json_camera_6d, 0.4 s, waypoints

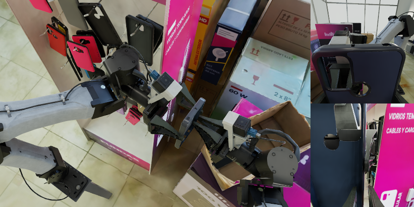R 105 44 559, -80 -57 20, 60 -71 37, 18. L 74 43 510, 79 54 -27, -61 71 -36, 75. Camera 809, 0 -44 -90
{"right": {"position": [0.105, 0.044, 0.559], "rotation": [0.063, -0.416, -0.907, 0.600, -0.711, 0.368], "gripper": 0.018}, "left": {"position": [0.074, 0.043, 0.510], "rotation": [0.007, -0.453, -0.892, -0.608, 0.706, -0.363], "gripper": 0.075}}

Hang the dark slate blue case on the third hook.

{"right": {"position": [0.135, 0.066, 0.552], "rotation": [0.064, -0.420, -0.905, 0.601, -0.708, 0.371], "gripper": 0.021}, "left": {"position": [0.071, 0.041, 0.510], "rotation": [-0.001, -0.446, -0.895, -0.596, 0.719, -0.357], "gripper": 0.061}}
